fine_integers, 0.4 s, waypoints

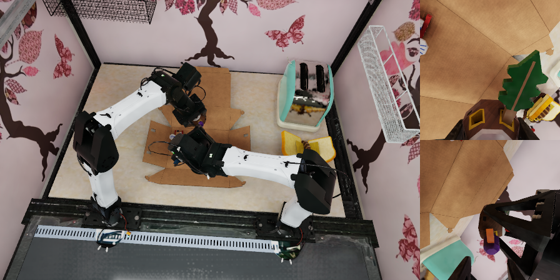R 262 9 197, 89 7 -45, 31 64 71, 35. L 327 22 172, 14 -40 -91, 53 -74 41, 48. Camera -184 -35 915, 50 1 -87, 6 -100 2
26225,861,19659,8530,19160,6114,3523,32676,2188,17158,25893,7933,225,4789

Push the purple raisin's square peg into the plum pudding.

27483,1021,19715,8636,18518,5792,3562,32676,2188,17159,25899,7909,228,4108
